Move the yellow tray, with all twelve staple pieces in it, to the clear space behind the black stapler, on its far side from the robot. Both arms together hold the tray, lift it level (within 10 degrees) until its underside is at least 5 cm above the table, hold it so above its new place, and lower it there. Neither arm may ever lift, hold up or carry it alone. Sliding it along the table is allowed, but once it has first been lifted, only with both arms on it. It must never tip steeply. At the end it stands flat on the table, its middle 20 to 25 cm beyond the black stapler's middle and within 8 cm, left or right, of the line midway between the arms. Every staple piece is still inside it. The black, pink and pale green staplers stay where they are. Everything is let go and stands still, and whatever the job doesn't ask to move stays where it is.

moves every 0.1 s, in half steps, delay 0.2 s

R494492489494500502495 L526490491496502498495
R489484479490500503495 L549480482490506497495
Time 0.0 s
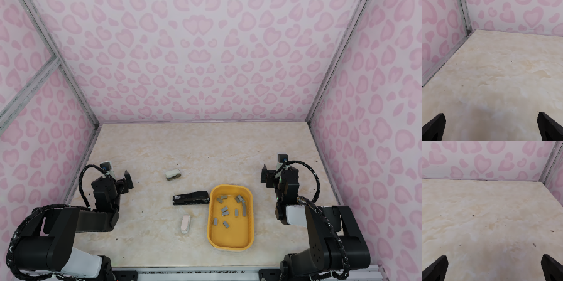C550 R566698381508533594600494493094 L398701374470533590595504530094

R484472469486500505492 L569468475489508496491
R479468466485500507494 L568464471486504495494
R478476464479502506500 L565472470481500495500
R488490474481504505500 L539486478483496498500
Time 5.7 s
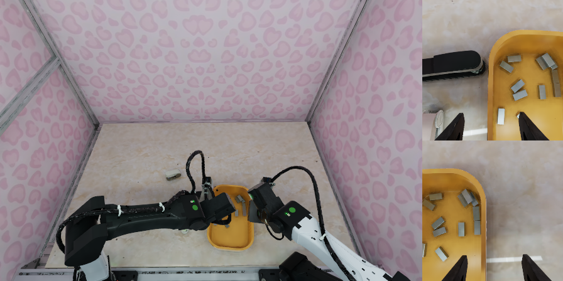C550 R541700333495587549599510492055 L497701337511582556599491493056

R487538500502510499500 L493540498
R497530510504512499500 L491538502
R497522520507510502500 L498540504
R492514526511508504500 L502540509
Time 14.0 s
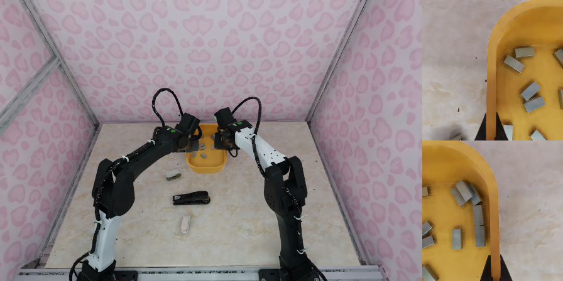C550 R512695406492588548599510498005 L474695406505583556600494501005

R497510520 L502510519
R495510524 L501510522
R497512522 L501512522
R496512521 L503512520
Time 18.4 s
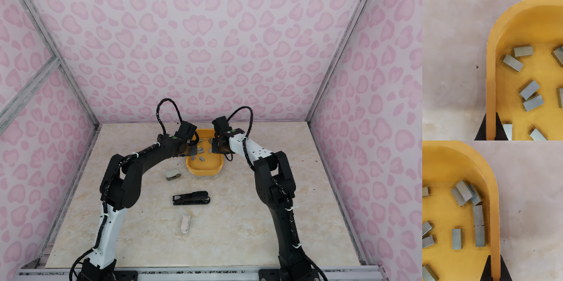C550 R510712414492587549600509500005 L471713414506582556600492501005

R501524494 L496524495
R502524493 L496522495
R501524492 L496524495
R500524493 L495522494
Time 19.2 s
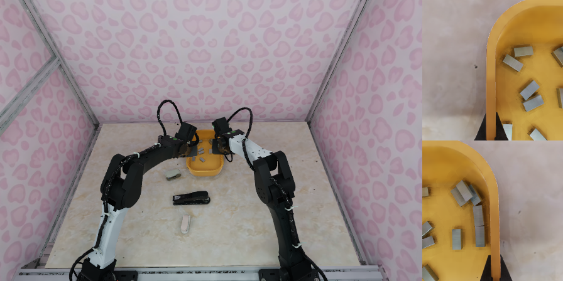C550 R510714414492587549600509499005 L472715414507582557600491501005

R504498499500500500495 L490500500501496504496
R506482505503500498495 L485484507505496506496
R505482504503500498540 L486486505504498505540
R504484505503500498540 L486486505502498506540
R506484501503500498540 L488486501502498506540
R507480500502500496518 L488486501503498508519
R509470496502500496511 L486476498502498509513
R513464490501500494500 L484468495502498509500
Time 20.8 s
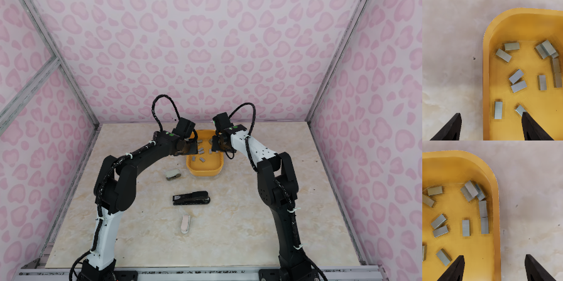C550 R510705412490587548599512499061 L472705409511583554599487500062

R520424477504500492500 L477424490507496510500
R518426484506500495500 L479428496509496508500
R516430485508498494500 L482432499510496507500
R516430488509498496500 L480432500512498509500
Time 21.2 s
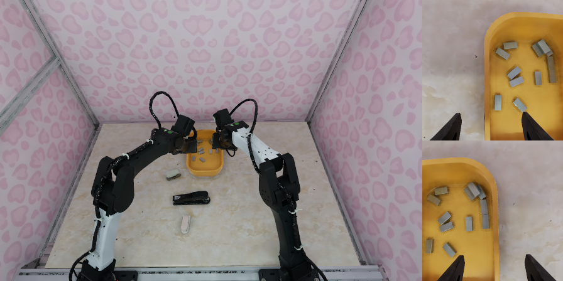C550 R511701410491588547599511498061 L472701407510584553599488500062

R516428488509498496500 L481432502512498509500
R514434492509500496500 L482436503512498509500
R511452494506500495500 L485456504510498507500
R507478500504500495500 L487486500503500508500
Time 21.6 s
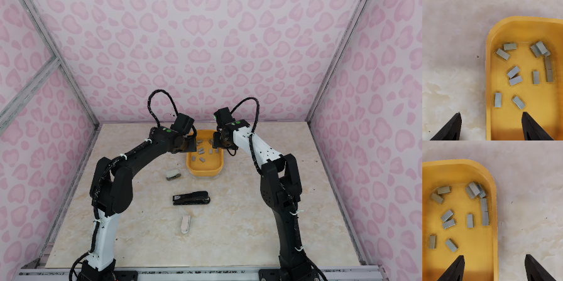C550 R512697409491588547599511498061 L471697407509584554599488501062

R503502498 L492512499498500507500
R500512497 L496522498495500504500
R499510498 L500520500
R497510500 L501518502
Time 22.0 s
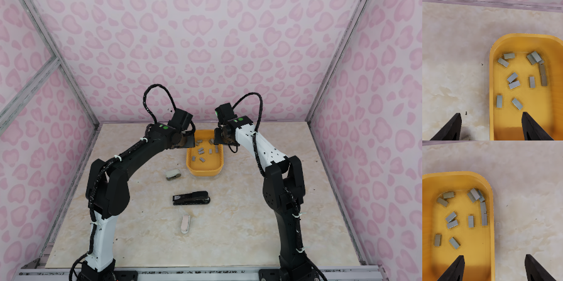C550 R513691409492586550600510498061 L469690407507581558600491501062

R497510500 L501518502
R497508500 L501518502
R497508500 L503516500
R497508500 L503516500
R498508501 L503516500
R498508501 L501514502
R498508501 L503510500
R498508501 L503506500
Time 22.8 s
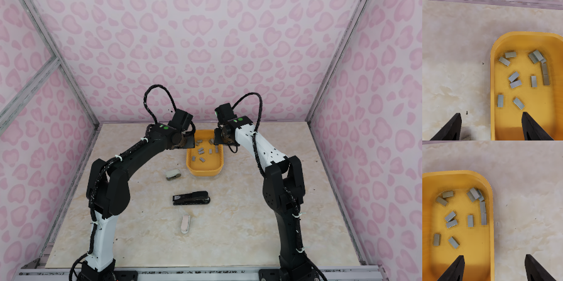C550 R513691409493586550600509499061 L469692407507582557600491501062

R498508501
R498508501
R498508501
R498508501
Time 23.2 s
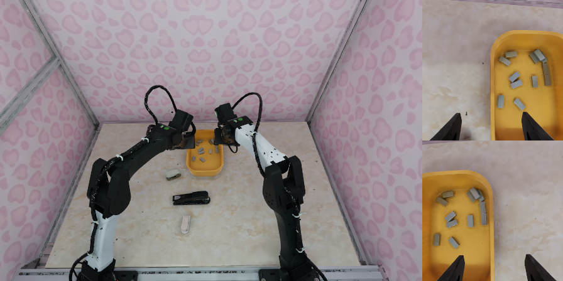C550 R513691409493586550600509499061 L469693408506582557600491501062

R498508501
R500506500
R500506500
hold
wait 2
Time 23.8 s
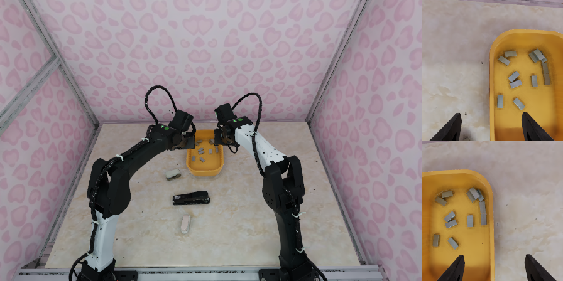C550 R513692409493586550600509499061 L470693408507582557600491501062

hold
hold
hold
hold
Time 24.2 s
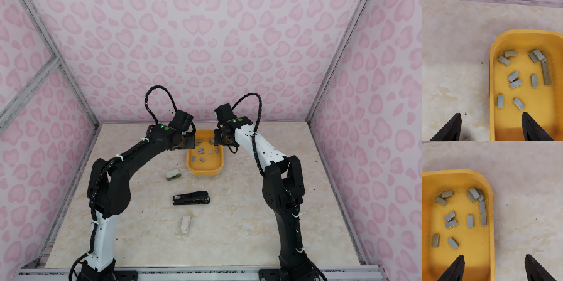C550 R513692409493586550600509499061 L470693408507582557600491501062

hold
hold
hold
hold
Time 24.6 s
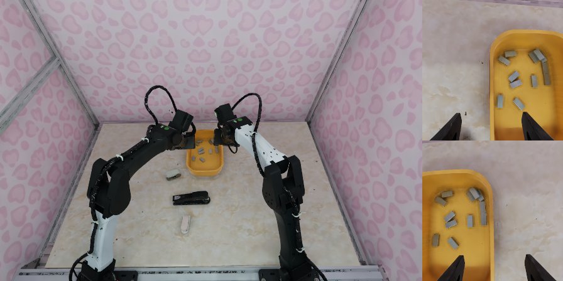C550 R513692409493586550600509499061 L470693408507582557600491501062

done
